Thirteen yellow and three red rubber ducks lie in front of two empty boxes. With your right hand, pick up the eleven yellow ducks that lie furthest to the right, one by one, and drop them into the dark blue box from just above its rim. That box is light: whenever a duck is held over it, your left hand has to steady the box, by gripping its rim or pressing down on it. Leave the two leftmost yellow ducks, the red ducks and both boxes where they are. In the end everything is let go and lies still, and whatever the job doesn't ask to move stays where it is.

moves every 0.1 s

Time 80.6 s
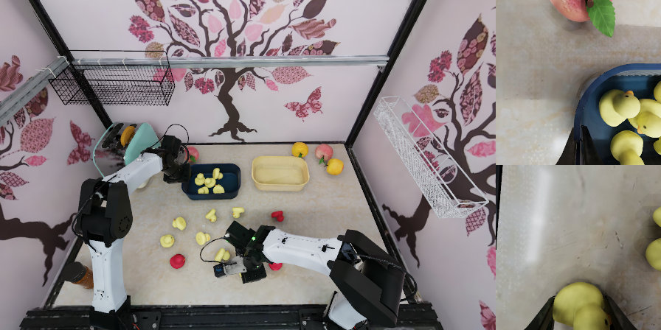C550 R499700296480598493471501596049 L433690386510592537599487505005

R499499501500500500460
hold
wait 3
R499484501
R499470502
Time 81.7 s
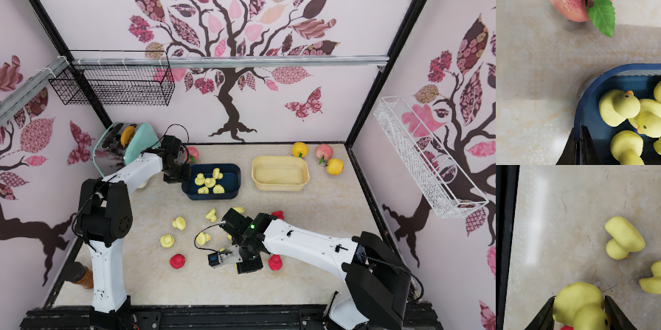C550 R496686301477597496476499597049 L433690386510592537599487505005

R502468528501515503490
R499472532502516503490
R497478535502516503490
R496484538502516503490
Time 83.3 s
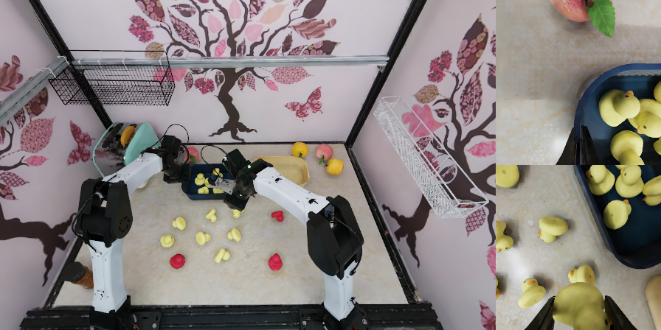C550 R487675349469593519536493593049 L433690386510592537599487505005

R490497550505517506490
R490497550505517506490
R491498550506518506490
R491499550506518506490
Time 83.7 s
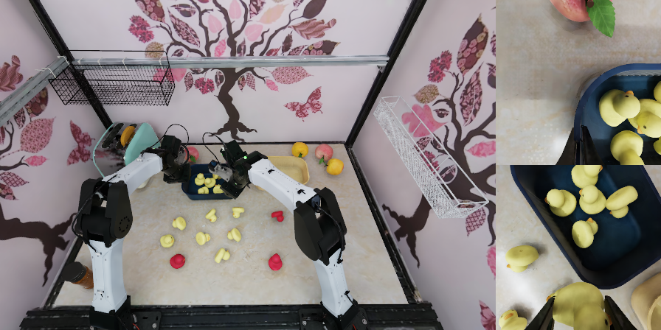C550 R484677364469591527552492585049 L433690386510592537599487505005

R495498536505514504490
R495499535504513504490
R496499532504512504490
R496499534504511504490
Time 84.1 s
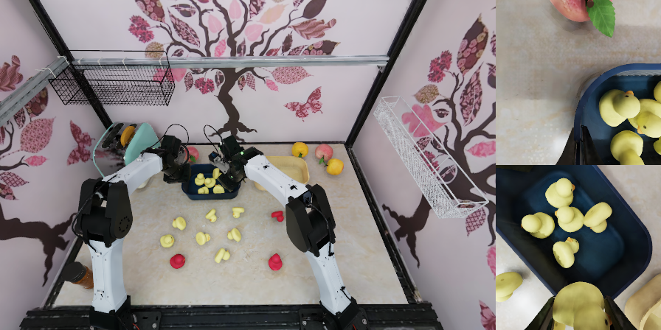C550 R481677373469589533562492578049 L433690386510592537599487505005

R499501524503509503490
R500502521503508502490
R500502519503507502490
R498501520504507502490
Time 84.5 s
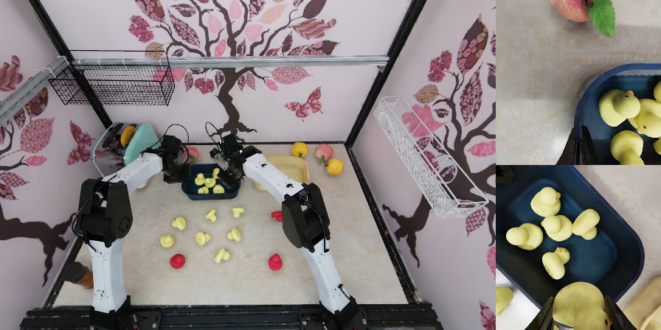C550 R480679378470589535567493574049 L433690386510592537599487505005

R499502519503507502490
R499501519503506502490
R499500519504506503490
R500500518504506502490
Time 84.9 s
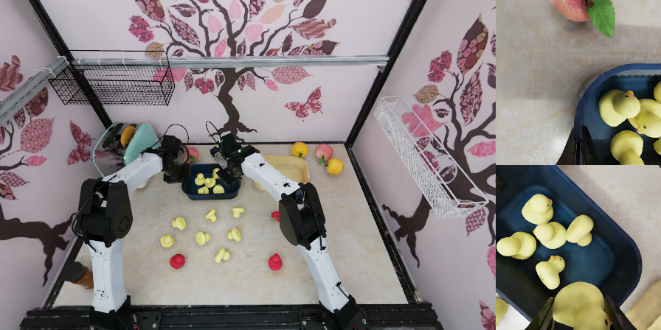C550 R480681381471588537570493571049 L433690386510592537599487505005

R500501516504506502490
R500499515504504502490
R500498513504503502490
R500496512504503502490
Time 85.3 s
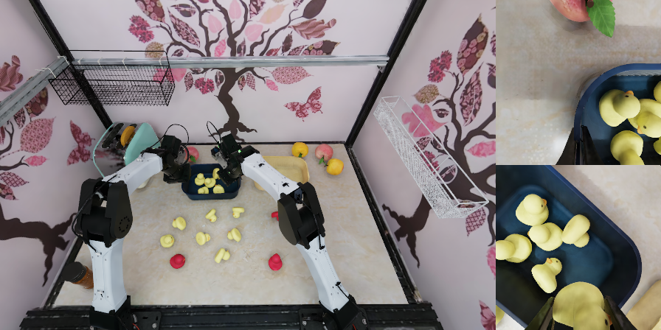C550 R480682381472588537571493570049 L433690386510592537599487505005

R499495512504502502490
R499495512504502502490
R499495512504502502490
R500497509503502501490
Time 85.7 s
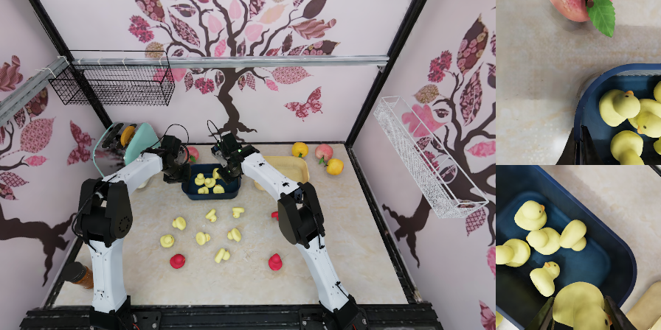C550 R480681383471587539572493569049 L433690386510592537599487505005

R500499506
R500499503
hold
hold
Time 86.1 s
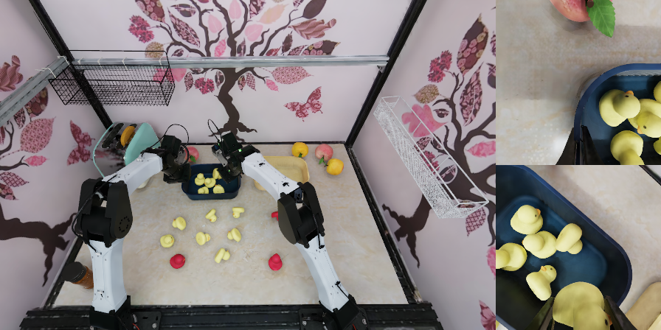C550 R480681385471587541573492568049 L433690386510592537599487505005

hold
hold
R500500500500500500526
R500500500500500500526
R500500500500500500523
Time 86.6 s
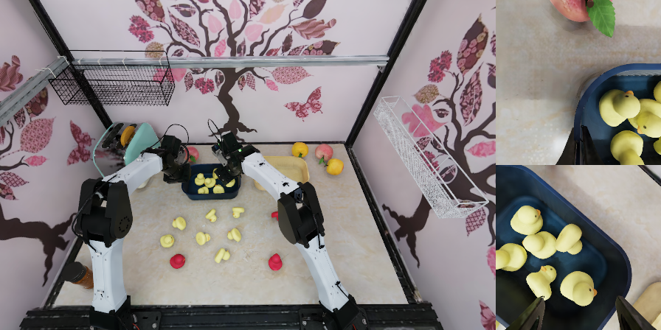C550 R480681385471587541573492568073 L433690386510592537599487505005

hold
hold
hold
hold
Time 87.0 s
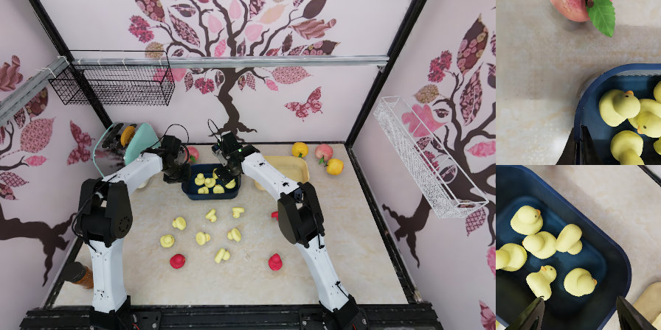C550 R480681385471587541573492568073 L433690386510592537599487505005

R504494487497499499500
R509489475494498497500
R513486462492497495500
R517482451490496495500
R519478447491495495500
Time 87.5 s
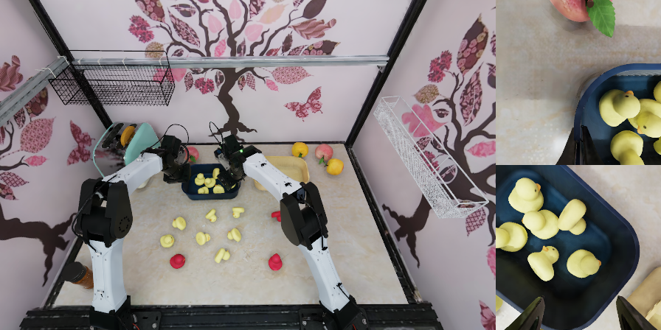C550 R485682377476591534573494568073 L433690386510592537599487505005

R517478446492495496500
R514485444491494496500
R514493443490494495500
R509495457492494497500
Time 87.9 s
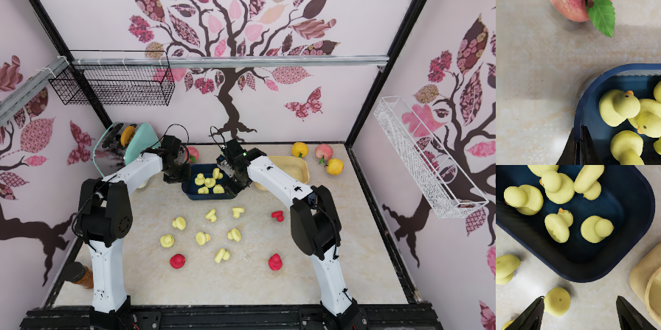C550 R489679366479594528571495570073 L433690386510592537599487505005

R509500461492495497500
R509501465493495498500
R510502463493495497500
R506497470495495499500
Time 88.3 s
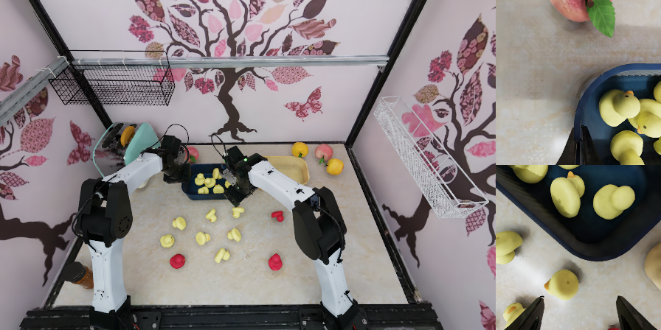C550 R492683357483596520569497572073 L433690386510592537599487505005

R503495474496495500500
R503496476497496500500
R503498477497496500500
R502498479497495500500
